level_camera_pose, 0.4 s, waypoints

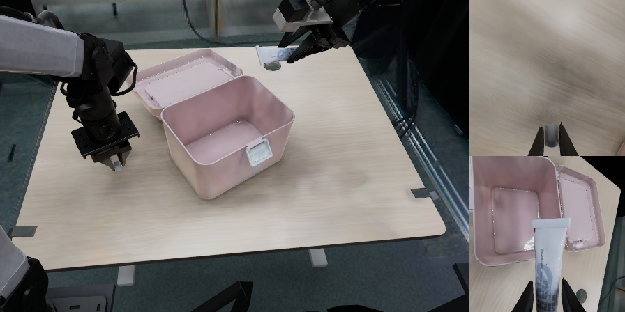R 112 348 512, -63 78 0, -44 -36 82, 26. L -210 527 386, 0 100 -1, 83 1 56, 14. Camera 566, 3 79 61, 100 -4 0
R528587378437578500456464582026 L447632346500600499583501556014

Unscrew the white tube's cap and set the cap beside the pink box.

R513596371439579495454470583021 L447633347500600498583501556010
